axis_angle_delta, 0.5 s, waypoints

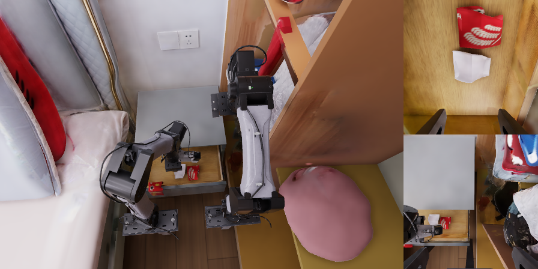R 280 -164 334, 45 1 -89, 1 -100 -1, 92. L 236 60 -8, 1 1 -100, -100 0 -1, 58. Camera -111 -44 903, 47 -2 -88, -8 -100 -2

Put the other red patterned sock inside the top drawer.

right position: 0.0 0.0 0.0
left position: -0.5 0.1 1.2; rotation: 0.12 0.99 -0.11 1.4; gripper: 5.9
